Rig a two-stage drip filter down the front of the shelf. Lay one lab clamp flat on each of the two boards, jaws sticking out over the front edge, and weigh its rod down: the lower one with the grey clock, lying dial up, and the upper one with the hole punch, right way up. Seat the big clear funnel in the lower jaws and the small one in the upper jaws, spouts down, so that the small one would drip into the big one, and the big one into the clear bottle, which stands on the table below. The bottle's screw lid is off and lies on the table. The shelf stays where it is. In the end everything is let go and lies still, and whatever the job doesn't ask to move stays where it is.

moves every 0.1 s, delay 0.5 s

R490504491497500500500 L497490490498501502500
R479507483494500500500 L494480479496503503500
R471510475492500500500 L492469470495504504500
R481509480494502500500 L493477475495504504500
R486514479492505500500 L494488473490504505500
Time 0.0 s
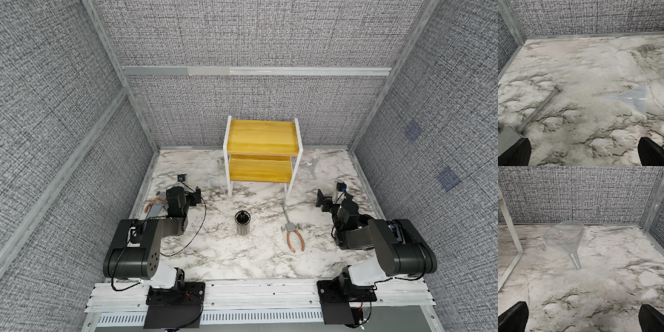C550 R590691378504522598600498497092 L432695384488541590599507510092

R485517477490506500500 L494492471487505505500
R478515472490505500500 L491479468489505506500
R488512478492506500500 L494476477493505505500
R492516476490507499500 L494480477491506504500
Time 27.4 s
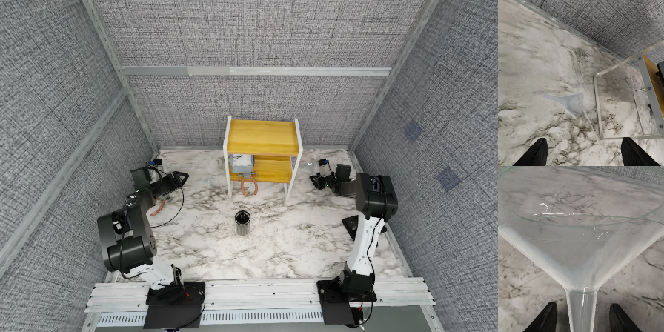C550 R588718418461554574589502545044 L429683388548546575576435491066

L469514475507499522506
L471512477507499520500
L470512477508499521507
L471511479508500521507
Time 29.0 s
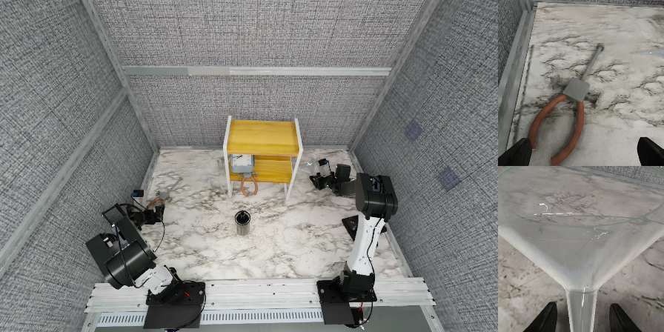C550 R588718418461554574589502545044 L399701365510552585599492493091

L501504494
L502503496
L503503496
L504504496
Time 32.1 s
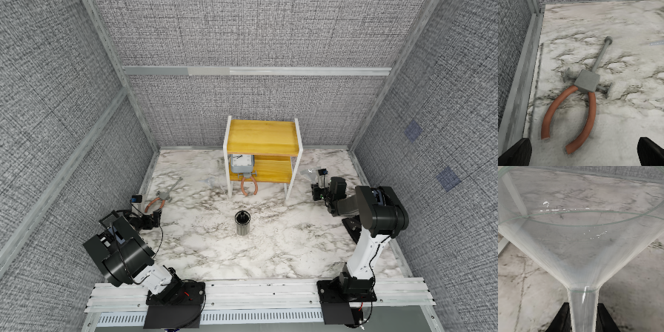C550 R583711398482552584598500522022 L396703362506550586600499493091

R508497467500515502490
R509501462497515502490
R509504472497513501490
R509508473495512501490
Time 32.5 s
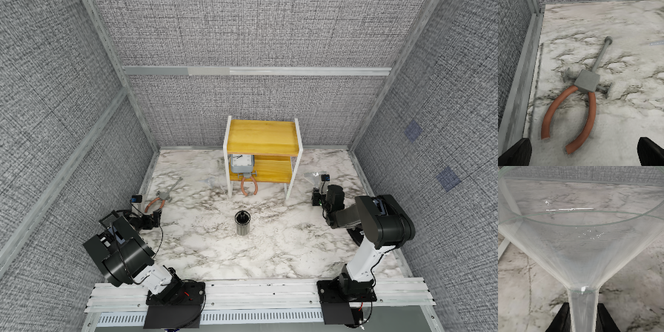C550 R583708389496548588600499506022 L396703362506550586600499493091

R508510473495512501490
R507512469494511501490
R507510472495511501490
R508508482497509500490
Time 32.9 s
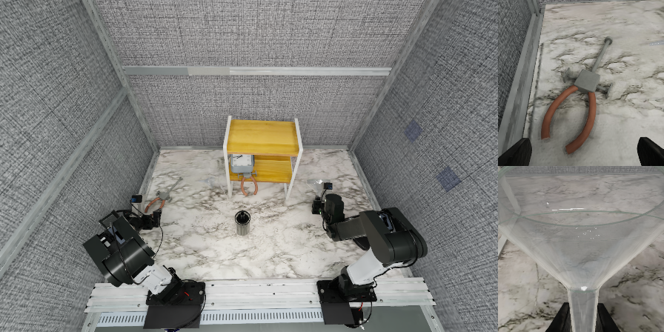C550 R583707378504549587600500495022 L396703362506550586600499493091

R508511490498508500490
R507513495499506499490
R506514497499505499490
R504508499501504499490
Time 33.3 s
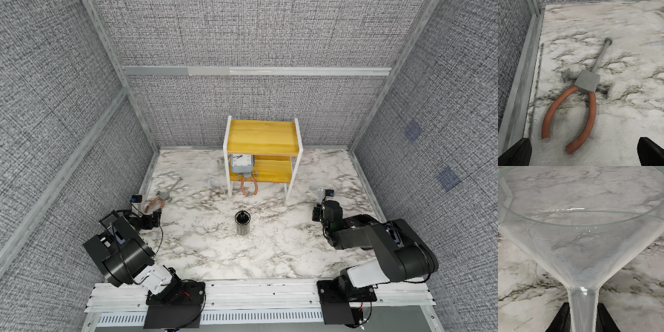C550 R583709370509553585599501489022 L396703362506550587600500493091

R504504503503503500490
R503503504504503500490
R503506503503503500490
R503506503503503500490
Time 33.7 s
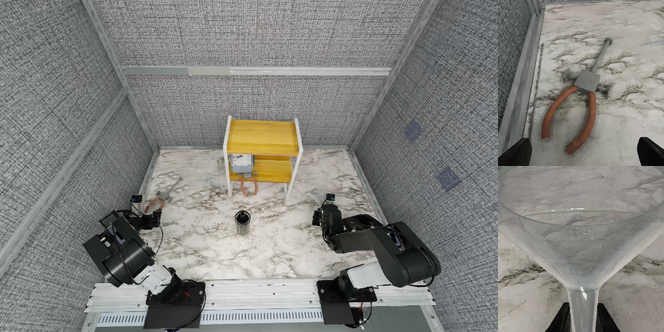C550 R584713365513557581599500484022 L396703362506550587600500493091

R503503503504503500490
R503500503504503500490
R503499502503503500490
R503499502502503500490
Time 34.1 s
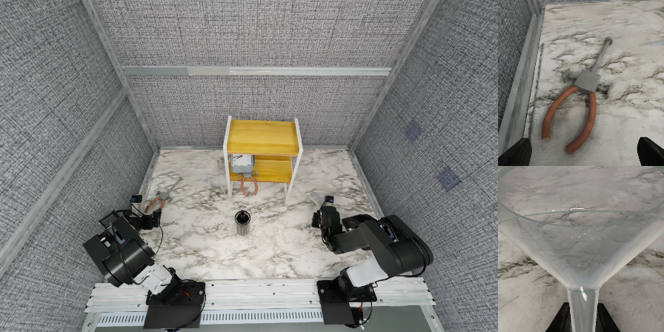C550 R585716364514558581599500483022 L395703362506550586600500493091

R503499502502503500490
R503499502502503499490
R503499501
R502499501
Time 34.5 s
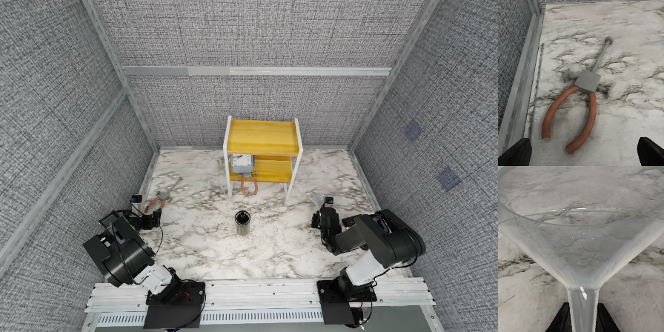C550 R585717365514557581599500483022 L395703362506550586600500493091

hold
hold
hold
hold
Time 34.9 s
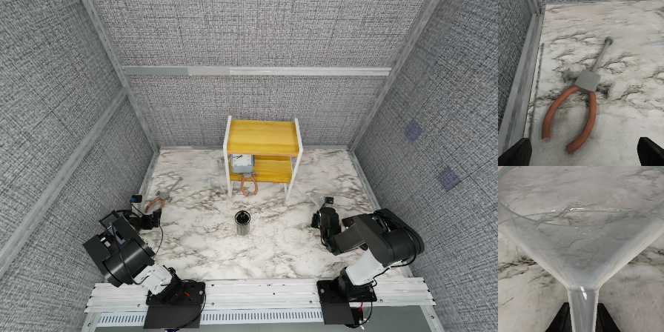C550 R585717365515556581598500482022 L395703362506550586600500493091

hold
R500501499499499500524
R500501499500499500524
R500501499500499500520
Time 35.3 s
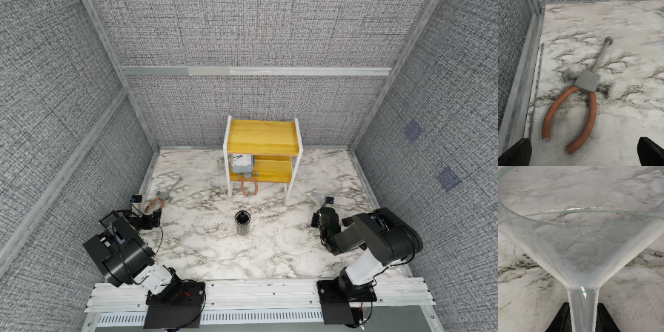C550 R585717365516555582598500480022 L395703362506550586600500493091

hold
hold
hold
R496480490492499502500
R493460481486499503500
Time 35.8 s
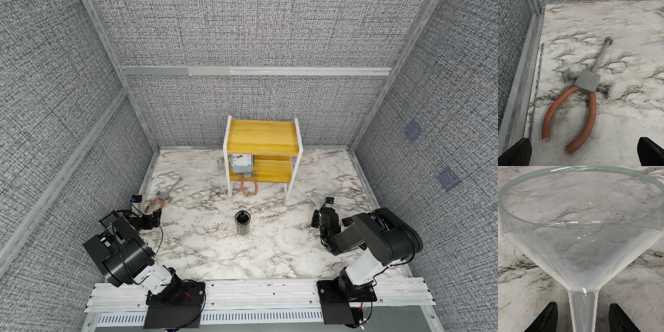C550 R585717365516555582598500480044 L395703362506550586600500493091

R486441483488502500500
R480447483487504496500
R482473480482506490500
R492480483484510487500
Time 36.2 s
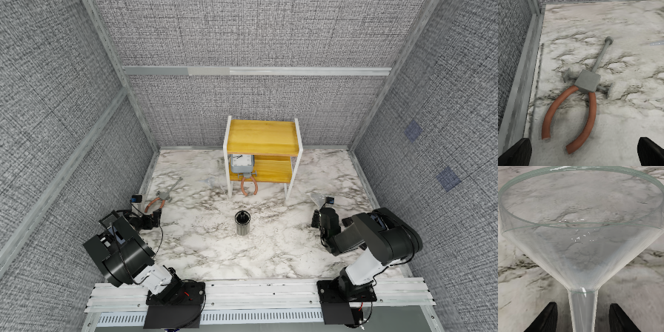C550 R585717365516555582598500480044 L395703362506550586600500493091

R502483493484511490500
R506485502484510493500
R509497507479507498500
R511506507475505502500
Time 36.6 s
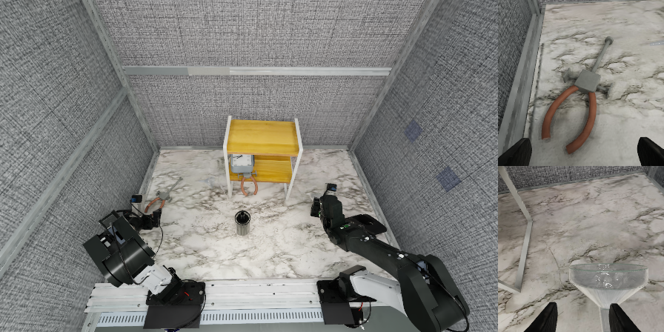C550 R578692367511551585598506484044 L395703362506550586600500493091

R510511508472502505500
R505513507470500508500
R501512506470498509495
R499512505469497510495
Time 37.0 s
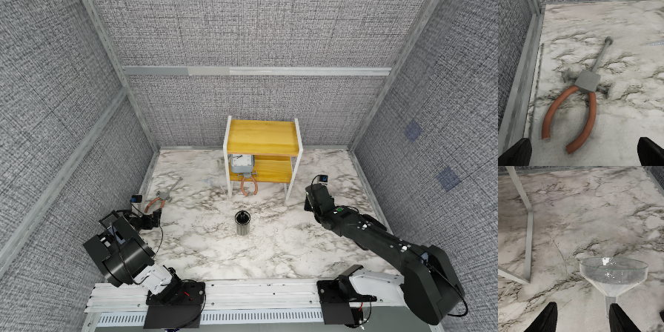C550 R572686367518562576598496480044 L395703362506550586600500493091

R499512503469497510500
R499511502469497510500
R499510499470497509500
R499508495472497509500
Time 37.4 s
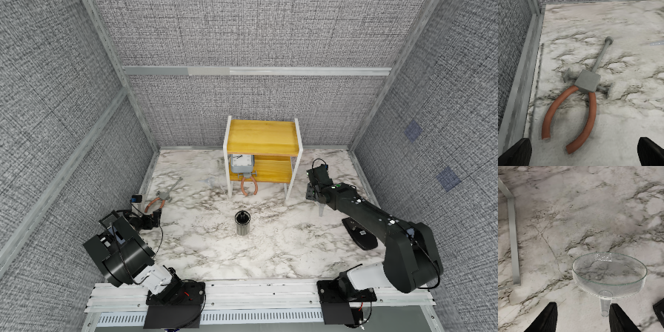C550 R575688374519580557597494475043 L395703362506550586600500493091

R499506491475497508500
R500503486481497505500
R500502486483498504500
R500501488484498504500
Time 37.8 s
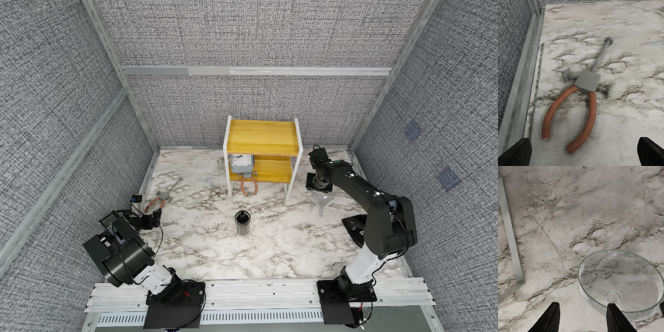C550 R575691382511593534597497477040 L395703362506550586600500493091

R501501493484499504500
R503501494484499504500
R503501492484499504500
R502499489487499503500
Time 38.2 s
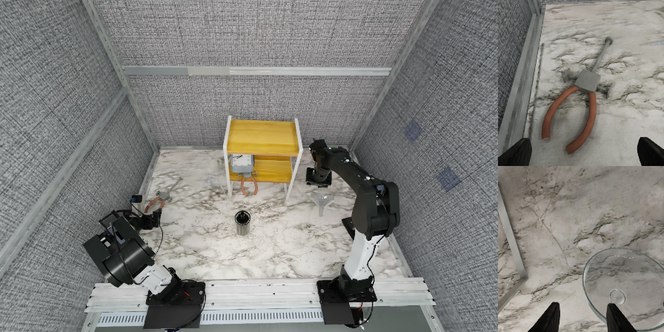C550 R575693385504599517598500479040 L395703362506550586600500493091

R502498485489499502500
R501497484491499502500
R501497486493500501500
R502497489494500501500
